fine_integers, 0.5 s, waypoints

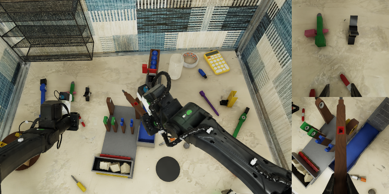R 291 -64 186, 39 35 -85, 50 -86 -12, 18. L 381 253 48, 64 -8 -76, -13 -99 0, 34. Camera 19 -46 827, 49 -2 -87, -5 -100 -1
29079,-6389,18577,-27195,-6937,-7034,1773,38138,25297,4769,29056,-1895,10671,3416

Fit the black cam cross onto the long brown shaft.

29059,-6406,18561,-27197,-6938,-7033,0,43245,22643,7062,28476,-2313,11522,3421
